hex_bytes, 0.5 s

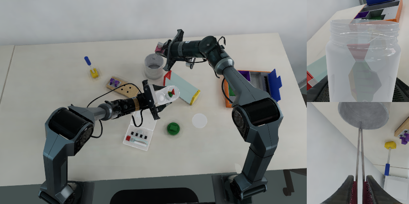R 22 655 493, -70 59 40, -35 21 -91, 16. L 46 764 351, 87 30 40, 29 34 -90, 63. Camera 860, -1 92 39, 100 1 0

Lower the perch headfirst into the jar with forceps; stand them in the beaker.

9BA7F79CA7248D38ACE08800800800800800800C51
